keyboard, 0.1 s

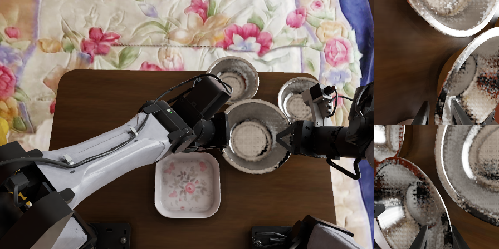R 216 670 164, -48 84 25, 86 50 -3, 28. L 70 671 170, 49 87 10, 87 -49 -2, 29. Camera 719, -1 96 28, 100 1 0

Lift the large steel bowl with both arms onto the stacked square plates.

R> a1 e1 x28 L> x29
